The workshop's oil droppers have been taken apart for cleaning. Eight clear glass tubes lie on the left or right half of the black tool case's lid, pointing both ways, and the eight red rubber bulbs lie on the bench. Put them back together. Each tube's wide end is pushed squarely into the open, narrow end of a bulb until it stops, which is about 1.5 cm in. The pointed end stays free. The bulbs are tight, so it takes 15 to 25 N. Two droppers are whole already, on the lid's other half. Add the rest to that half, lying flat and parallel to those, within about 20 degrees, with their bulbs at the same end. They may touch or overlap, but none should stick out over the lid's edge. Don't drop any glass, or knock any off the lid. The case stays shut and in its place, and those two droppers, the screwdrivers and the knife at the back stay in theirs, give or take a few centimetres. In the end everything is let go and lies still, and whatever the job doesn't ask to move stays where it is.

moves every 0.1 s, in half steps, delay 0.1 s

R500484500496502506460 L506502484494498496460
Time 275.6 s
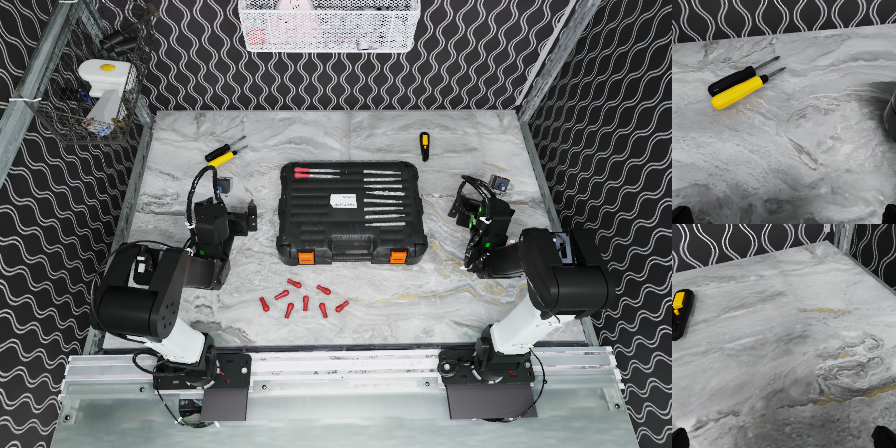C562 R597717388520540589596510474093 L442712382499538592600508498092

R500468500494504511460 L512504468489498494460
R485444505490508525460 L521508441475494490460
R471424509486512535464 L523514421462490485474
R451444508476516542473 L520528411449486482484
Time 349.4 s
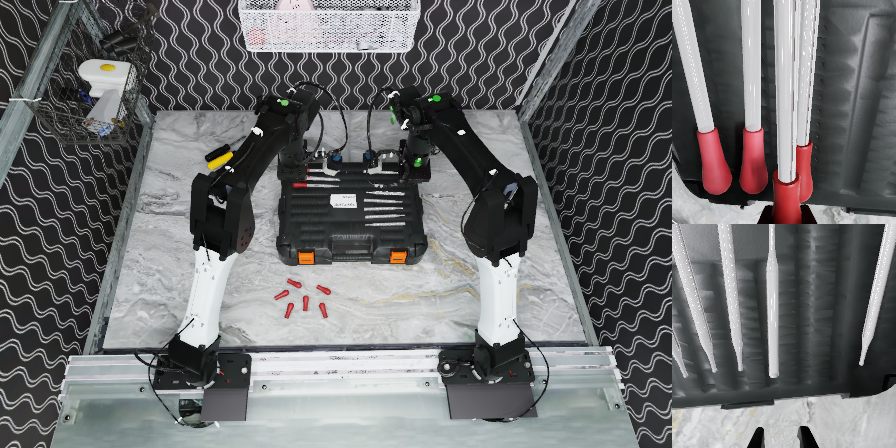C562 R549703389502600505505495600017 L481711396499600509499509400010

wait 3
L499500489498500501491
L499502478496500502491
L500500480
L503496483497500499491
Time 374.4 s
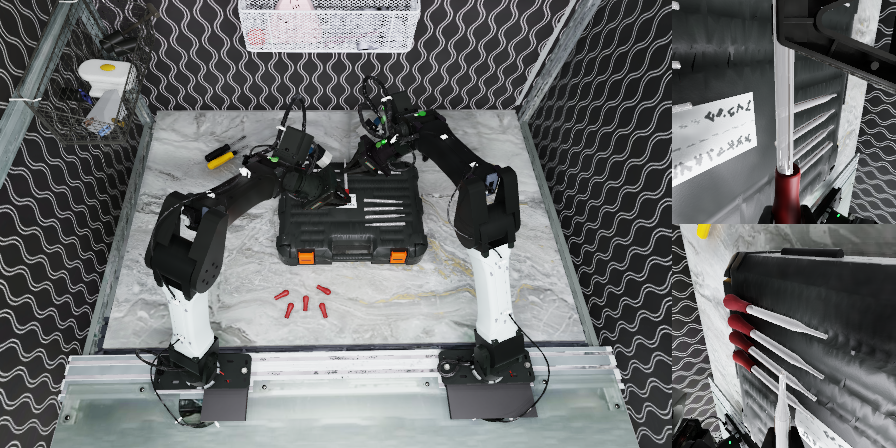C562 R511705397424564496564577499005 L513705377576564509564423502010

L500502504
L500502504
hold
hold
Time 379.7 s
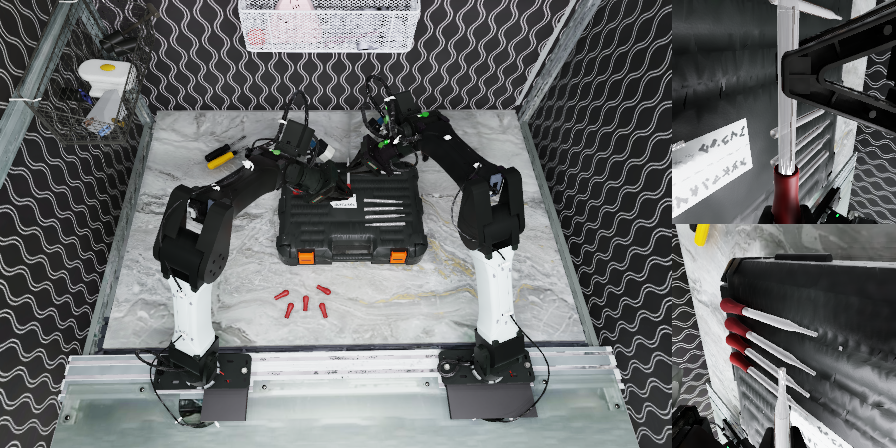C562 R512704395424565495565576497012 L513704383577563511563423499010

R497506532513502500500 L502508466483502501491
R520500543516504501500 L511508453480506500491
R532492545516504501500 L513508452479508499491
R546482542519500498500 L510500451486514504491
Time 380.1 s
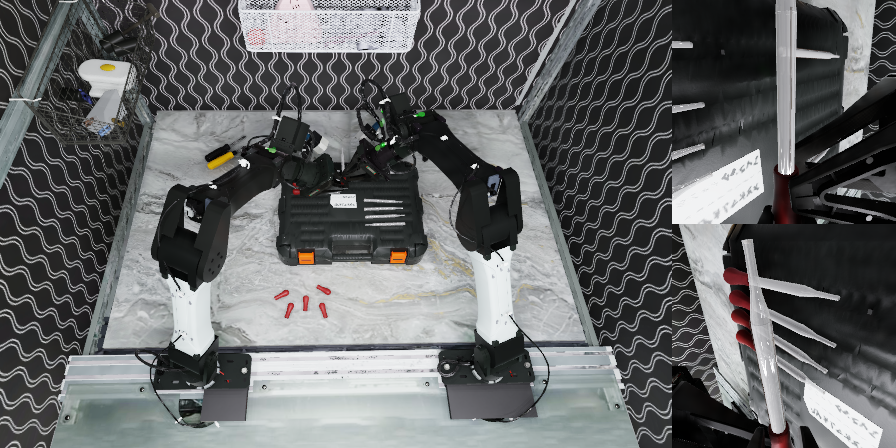C562 R511703391424564491565576495017 L511704387576563516564423498010

R553472543526498494500 L508492450492520511491
R555476538539488488500 L496490449500528520491
R559482532550482483500 L486500442504536527491
R560490529556476478500 L476516434505540533491
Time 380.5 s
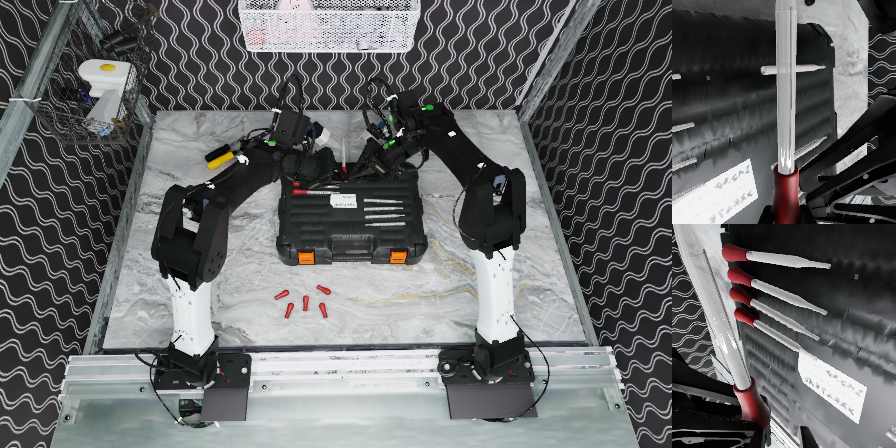C562 R516700388426565486566575499017 L511699389574564519567427488010

R563496530561472474500 L470524430504544536491
R561508531562470471500 L468530431502544537491
R561518531561468469500 L466530432502546537491
R558524530558466468500 L467534434500546538491
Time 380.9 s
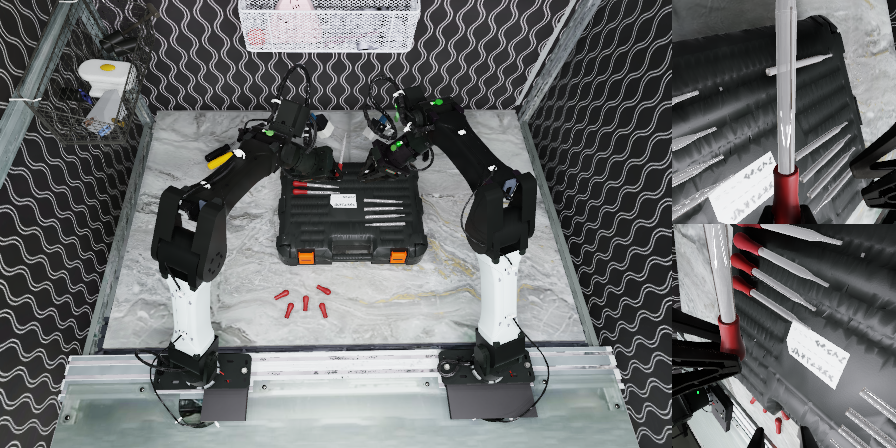C562 R521696384432572486569569523017 L507697390567572520574441467010

R557526533558466468500 L468540431498548538491
R556524534555464467500 L468544431495548537491
R552524531554462468500 L468550431494550538491
R548522533554460468500 L468554431492550539491
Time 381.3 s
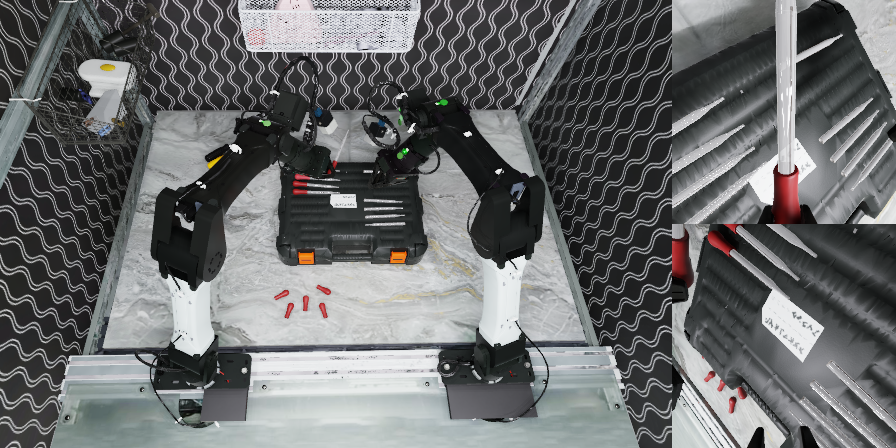C562 R526697381442580486569558544017 L503695390559578521574458448010

R548524531551460467500 L470554430489550538491
R548524533549458468500 L470550430487550539491
R548524533549458468500 L470548430487552537491
R548524533546458467500 L470548430485552538491
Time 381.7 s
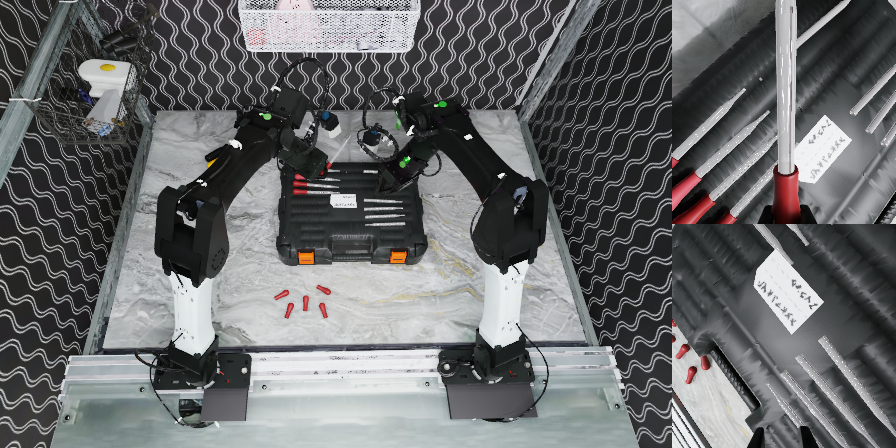C562 R531698376455588486560542568017 L498696390548586520567479429010

R550522532545456468500 L471548428483554539491
R548520533543456469500 L468548427482554537491
R548522533540456468500 L470548426480554538491
R549522530538456469500 L469546424478554537491
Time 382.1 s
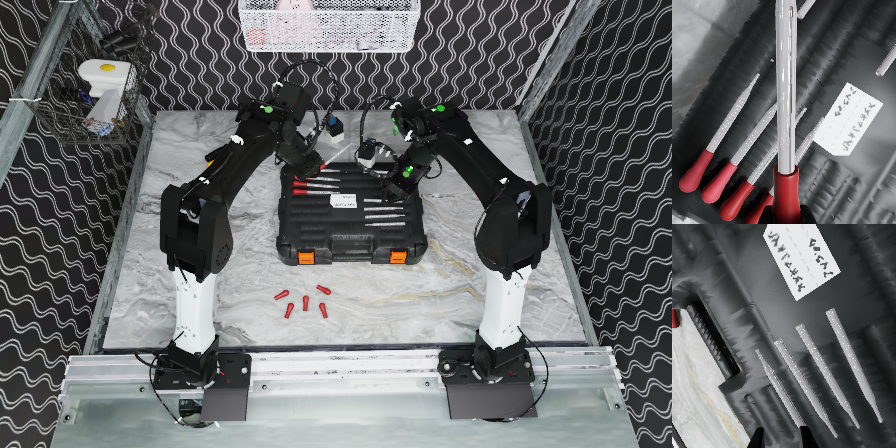C562 R535699372468594487546528585017 L494696391537591519552497415010

R549520530538454469500 L470546426478554537491
R551520529536454468500 L469546424475556536491
R551518529534452469500 L465546421473556537491
R552520526531452468500 L464544424471556538491
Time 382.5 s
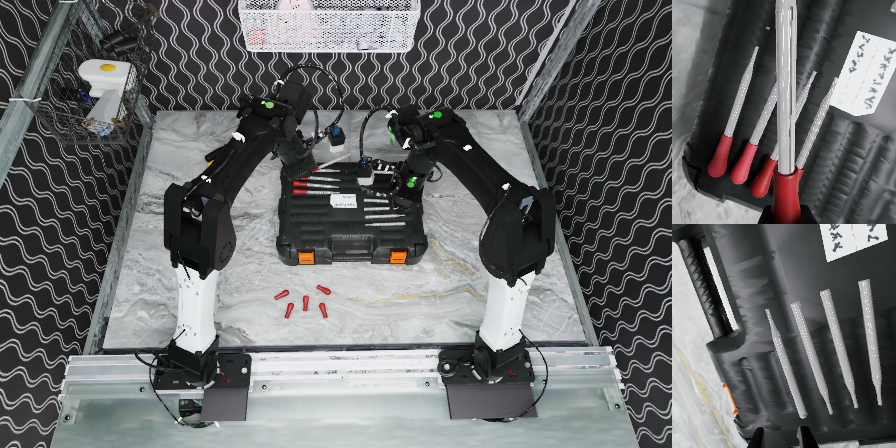C562 R539700367481597487525517595017 L489697391525595518532509406010

R554520526529454469500 L463544422470554536491
R545518534528468474500 L472542422467542529491
R538516539526476479500 L474548422465534523491
R534514544525482484500 L478550424465526519491
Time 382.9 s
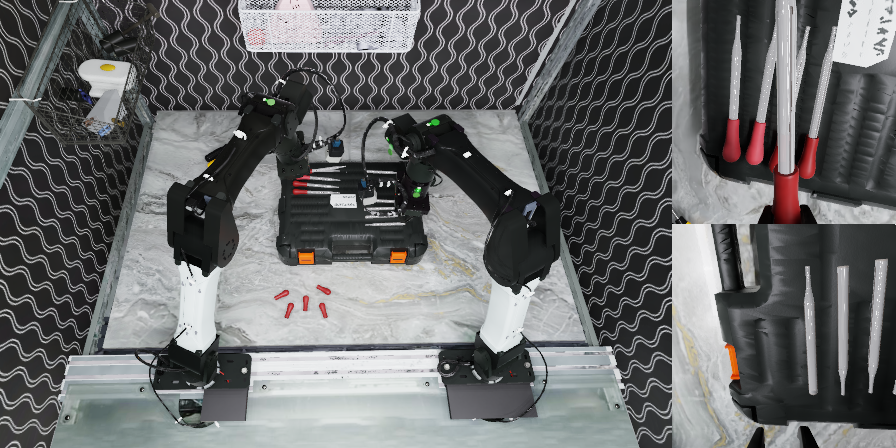C562 R544701362493599488505512599017 L485698391515597518511516402010

R533516542524484484500 L479552426463522515491
R528514545523488487500 L480554425462516513491
R521512550524494489500 L486560423459512512491
R517512554523498492500 L491564420457510511491
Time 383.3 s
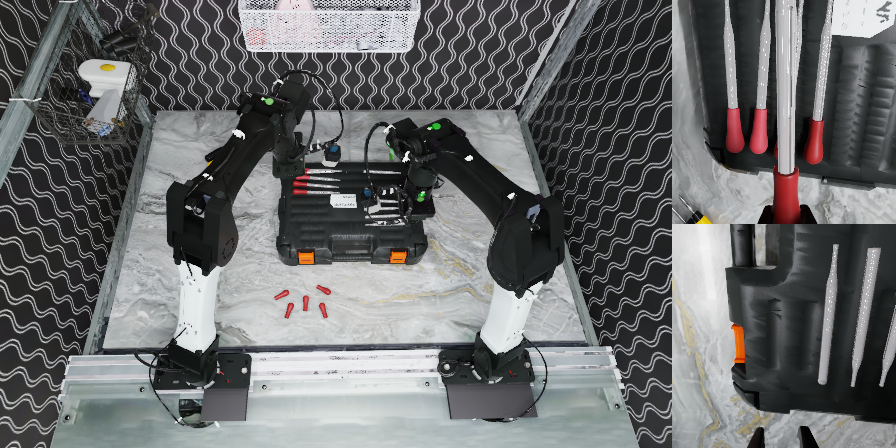C562 R547701360498599489496511599017 L482699392511598518503518402010

R515512555523500492500 L496564420456508510491
R515512555521502492500 L498566419455506508491
R515512555521502492500 L498558421459506506491
R511512552520504495500 L498552421459504506491
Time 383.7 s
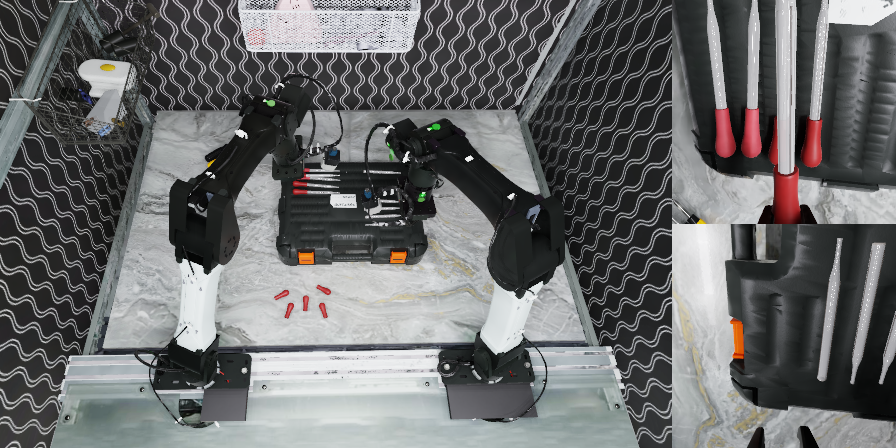C562 R547701361500599490495510599017 L482702392509598516501516401010

R506510546518502496500 L498546421460504505491
R502510537513502499500 L498544421460504505491
R498508525509502500500 L499544423460504505491
R496508515 L498544421460504505491
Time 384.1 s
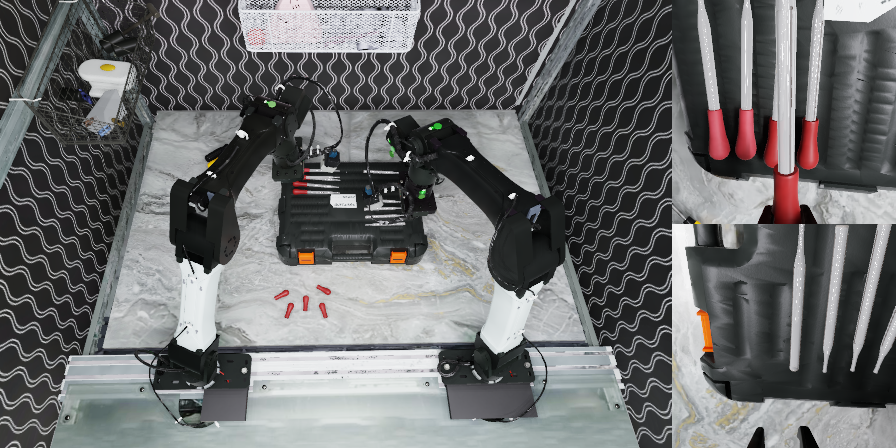C562 R548702366502600497495503600017 L481703391509599514501514401010

R496508506 L501538427464504504491
R498508501 L501526436469504504491
R498508496 L501510451477502502491
R500506496 L500500462485502501491
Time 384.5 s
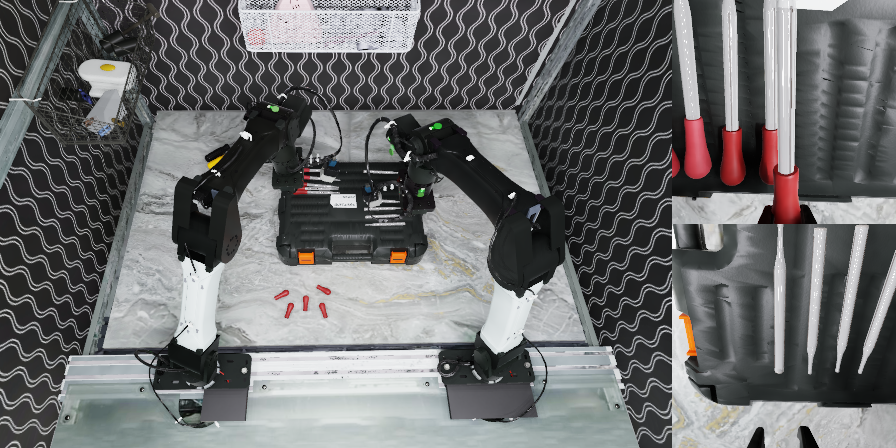C562 R548702367502600500495500600017 L481708387507600505500505400010

R500502496 L497496475490502502491
L496496486
L497496493
L497496499
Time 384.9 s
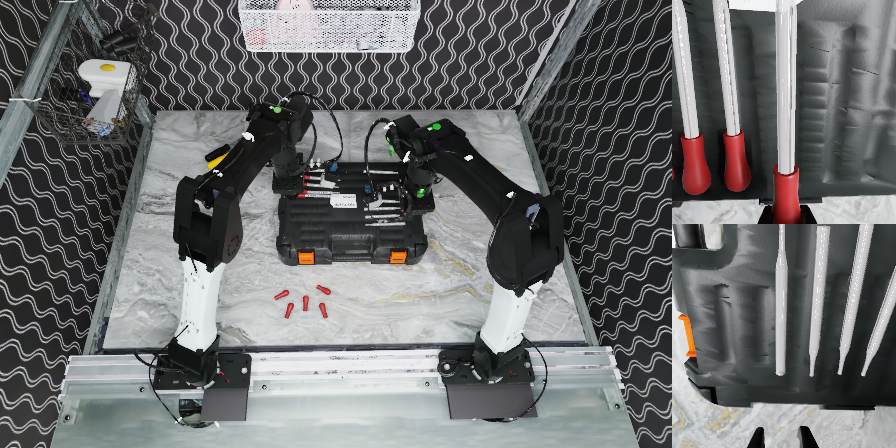C562 R548703367502600499495501600017 L481709382507600498499498400010

L499494503
L500494504
L500496504
L500496504
L500496504
L500496504
L500496504
L500496504
L500496504
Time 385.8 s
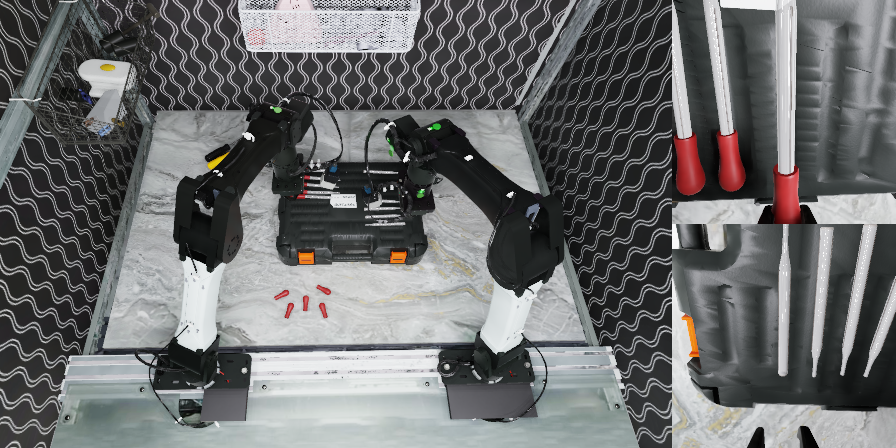C562 R548703367502600498495502600017 L481709381506600497499497400010

L500496504
L500504504
L500514504
L499522503
L497528499
L497528499
L498524501
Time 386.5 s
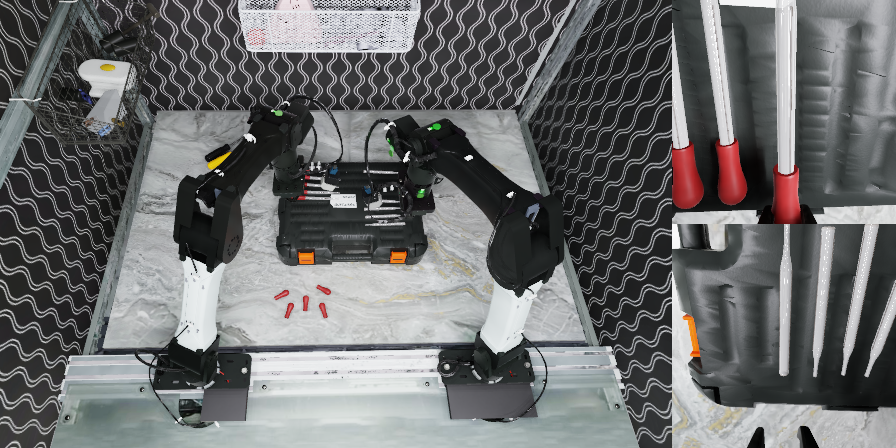C562 R548703367502600498495502600017 L481711382506600498499498400010

L498516501
L498516501
L498514501
L497516504
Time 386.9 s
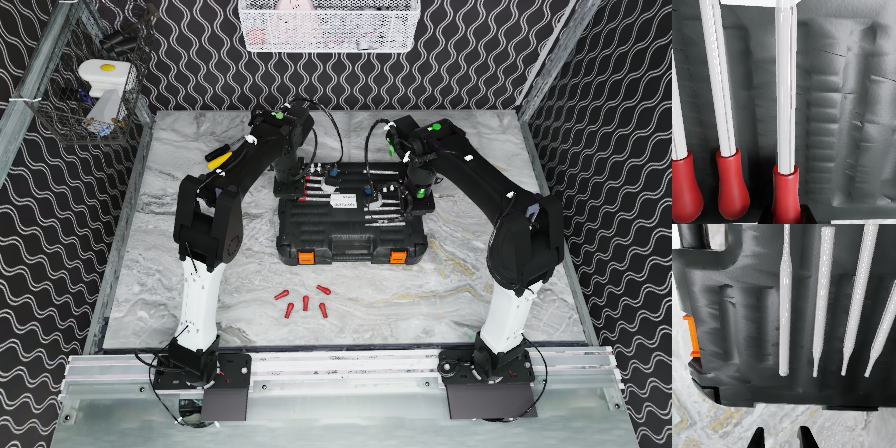C562 R548703367502600498495502600017 L481713382507600499499499400010

L496518502
L495520504
L494520507
L495520504
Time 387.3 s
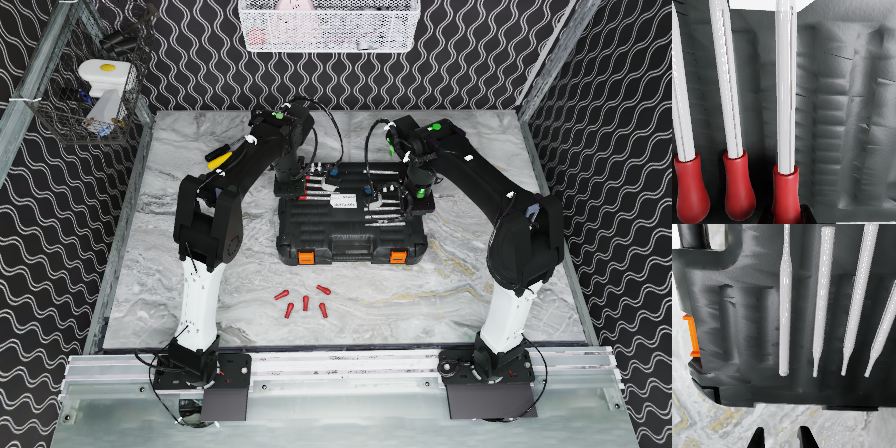C562 R548703367502600498495502600017 L482713383507600500498500400010

L495520504
L497520504
L497518504
L497518504
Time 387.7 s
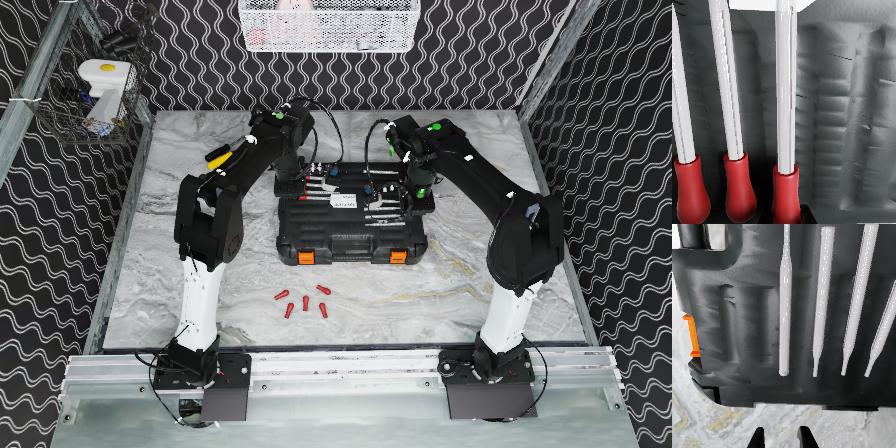C562 R548703367502600498495502600017 L482713383507600500498500400010

L496516502
L496508502
hold
hold
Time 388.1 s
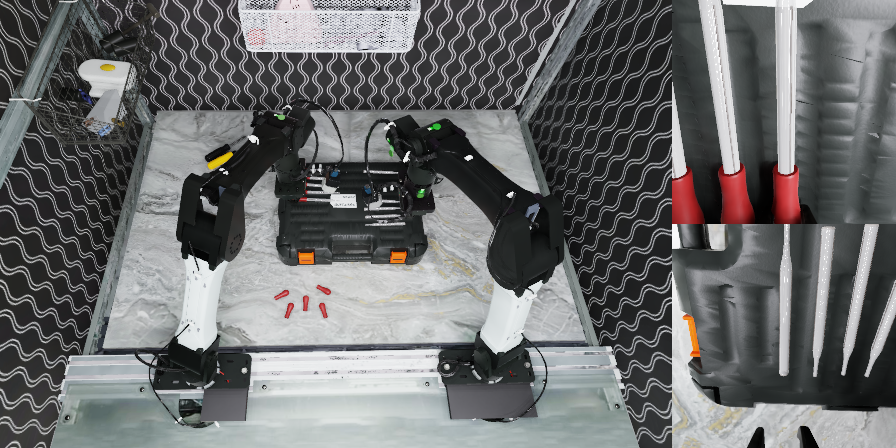C562 R548703367502600498495502600017 L482715383506600498498498400010

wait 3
L498502501500498500514
L500500500500498500508
L499498498500498500506
L499494498
L498478496
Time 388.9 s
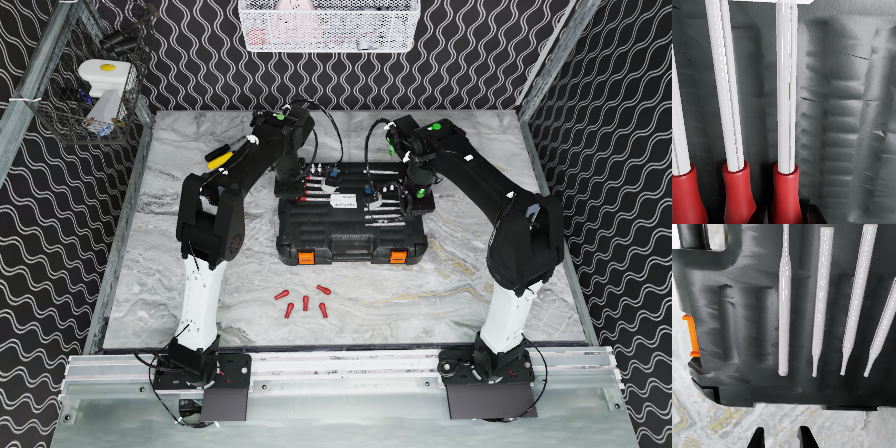C562 R548703367502600498495502600017 L481715384507600499498499400018

L497464493
L497440479500504500500
L496426464498510501500
L503432437499520503510
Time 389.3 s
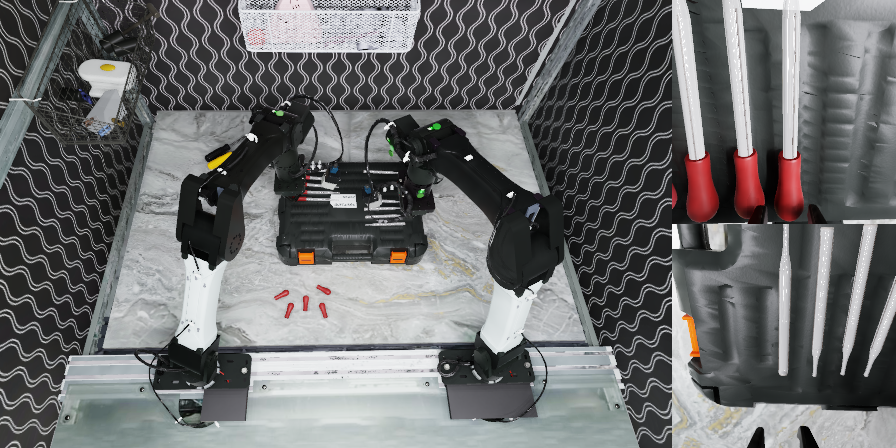C562 R548703367502600498495502600017 L482713384507600499498499400018

L515434414503530501510
L520444407504532500506
L527462401504540500500
L526480408505542502500
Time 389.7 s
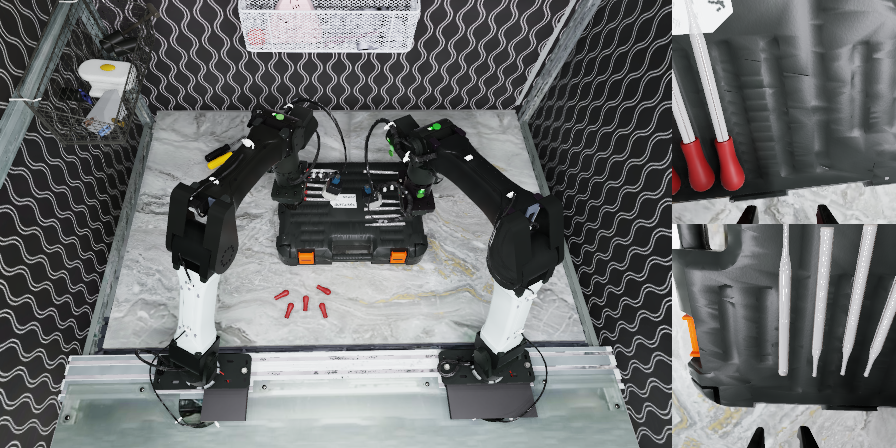C562 R548703367502600498495502600017 L483705373505600498486498401027

L520488429505536502500
R489502501 L521488433507538501500
R478504499 L524486429508542498500
R478506499 L517486441506534499500
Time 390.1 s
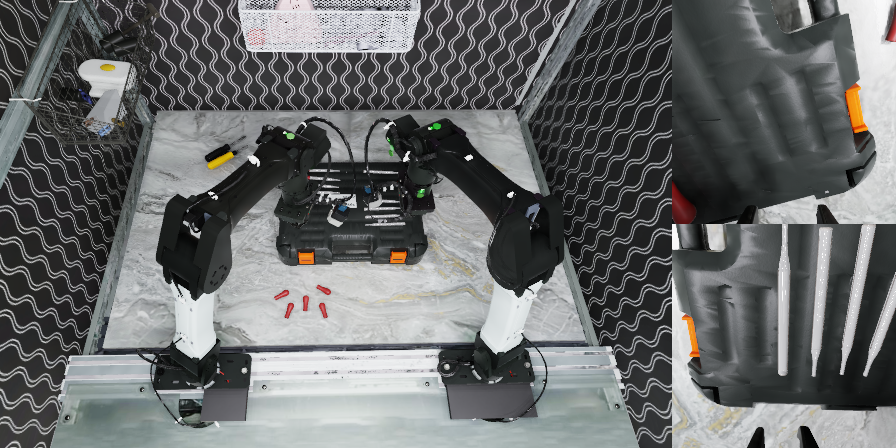C562 R548702367501600499496501600017 L487706361503600496467498406027

R461510496 L522484434508538498500
R445514495 L523486432508542498500
R434514496 L522492415506548499500
R438514494 L527490408506552499500
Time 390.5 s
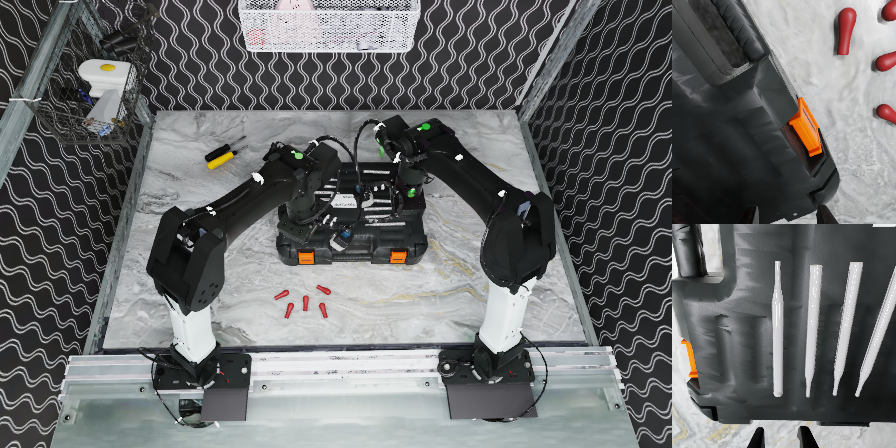C562 R543703367501600499496501600017 L489706352501600497452498412027

R454512495 L526492410506552499500
R465510496 L525494411504552500500
R480506496 L515494438504538500500
R489506494 L513502439504536500500
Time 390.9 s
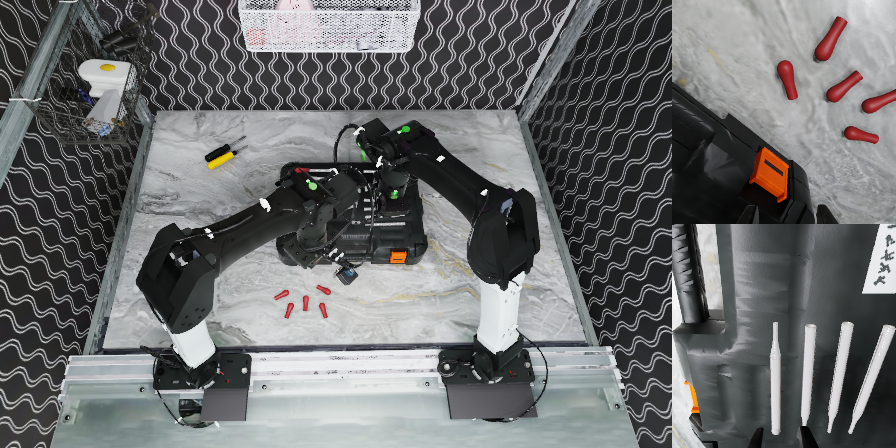C562 R535705368501600499496501600017 L495706336499600498428498431027

R495504494 L513512434504538500500
R497504493 L510510440504532498500
R495504494 L512522446504532498500
R495504494 L510530460503528496500
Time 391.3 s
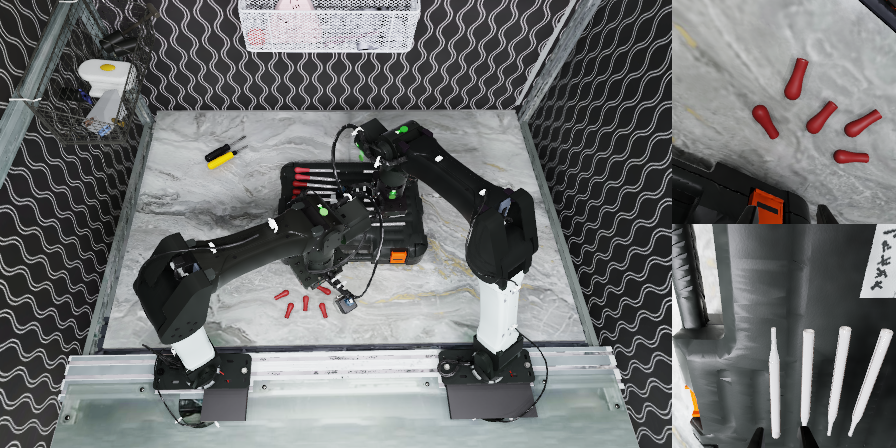C562 R534705368501600499497501600017 L498710327497600499416497445027

R495504494 L507538463504528498500
R498504496 L507524472503522496500
L506522484505518496500
L503522492503516496500
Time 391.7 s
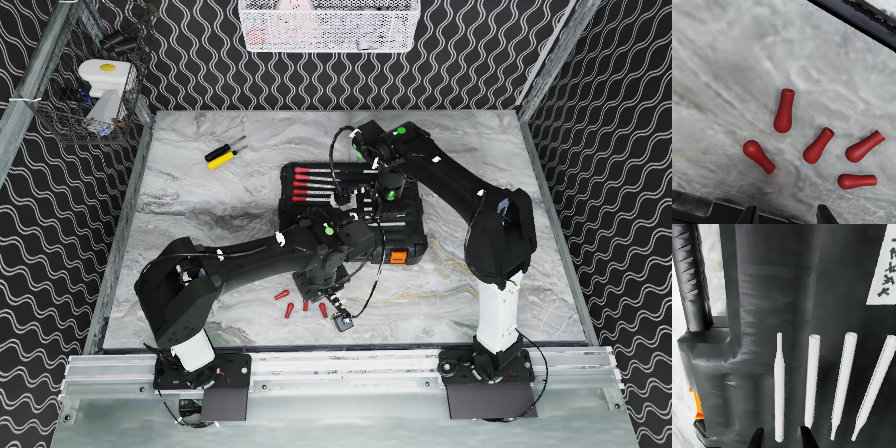C562 R533705367502600499496501600017 L499716322497600499411497455027

L500524491501514497500
L500522491501514497500
L499522489500512500500
L499516487500510500500
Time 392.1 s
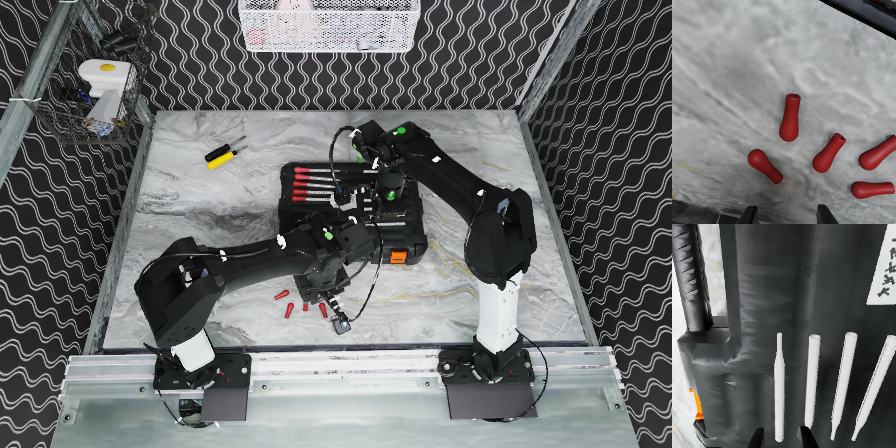C562 R533705367502600499496501600017 L499718322498600500409499459027

L497516488498508501500
L495518489499508503500
L495522489499508503500
L494522487499508503500
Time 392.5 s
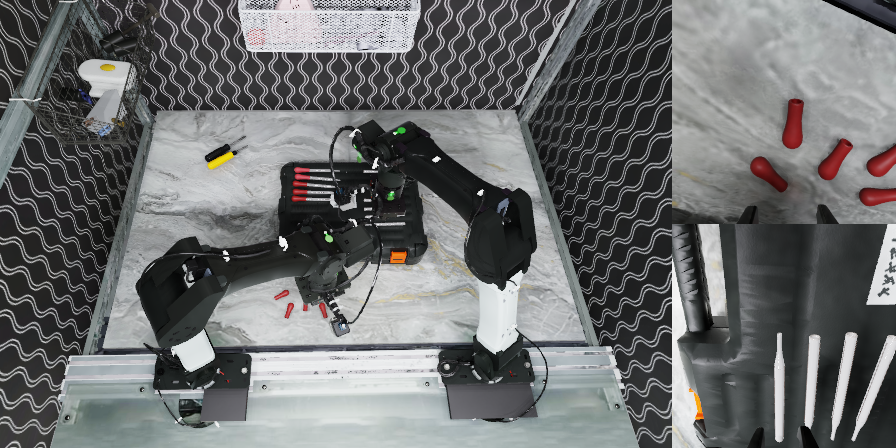C562 R533705367502600499496501600017 L500721322499600501407500463027

L494516487499508503500
L495510489499506503500
L495506489
L492506488
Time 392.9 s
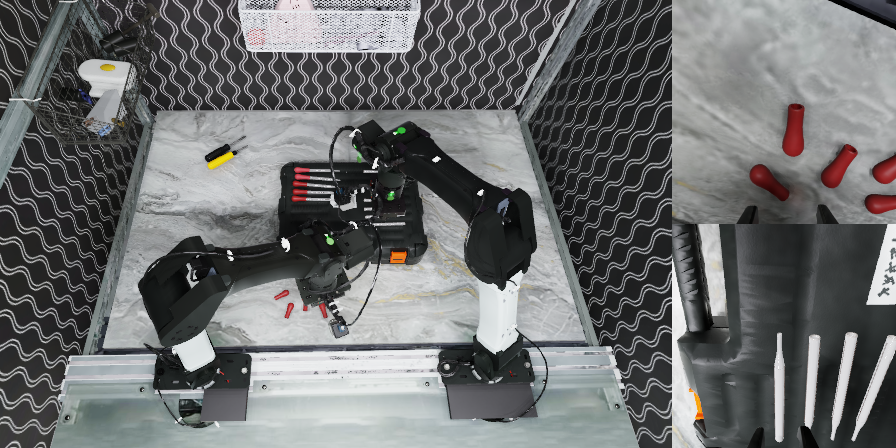C562 R533705367502600499496501600017 L500722322499600501407500464027

L492504488
L492504488
L493504490
L494502492
L496500495
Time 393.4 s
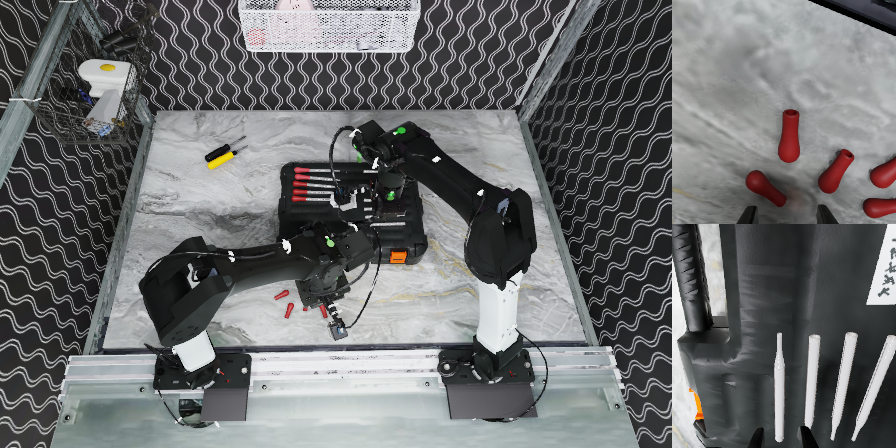C562 R533705367502600499496501600017 L499723321498600501406498466027

L496498497
hold
hold
L500496500
L500496500
L500496500
hold
L500496500
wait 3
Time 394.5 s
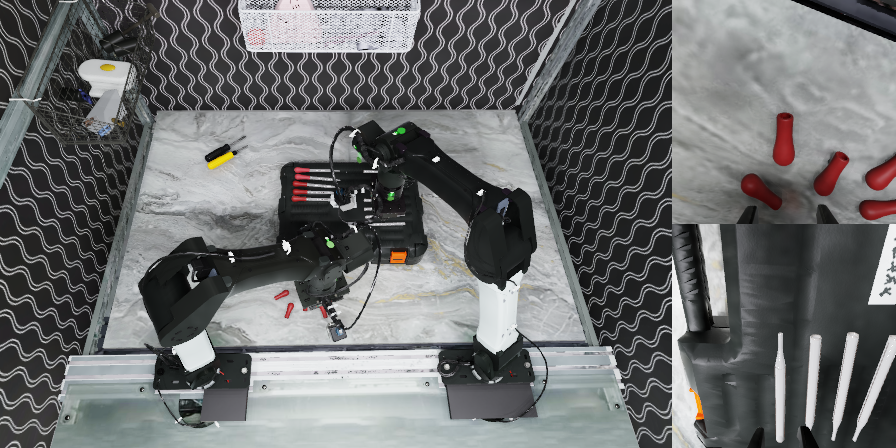C562 R533705367502600499496502600017 L499723321497600501406498466027

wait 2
R501510497 L502512499500504500500
R502522495 L502526499499506498500
R501528497 L504538498499508498500
R495524504 L504546500499506498500
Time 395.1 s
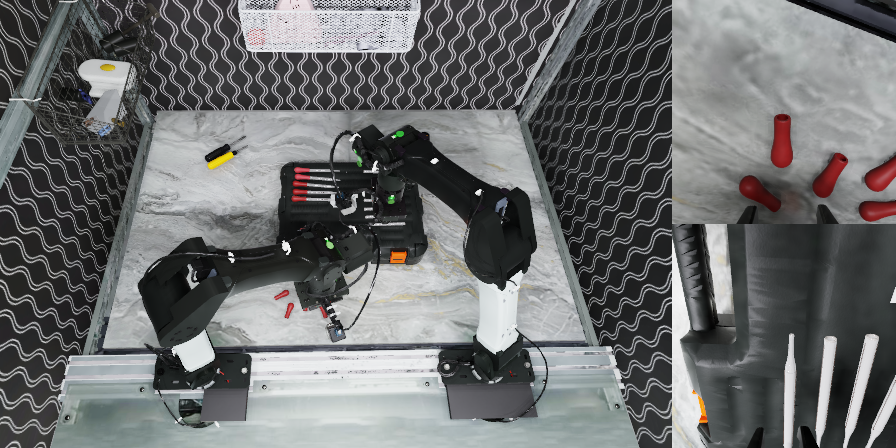C562 R535708365504600496496504600017 L498724320497600500406498467027

R491518513507500506500 L510548502
R489514514507500506500 L510548502
R491508513507500506500 L507542501
R490508511507500506500 L507536501
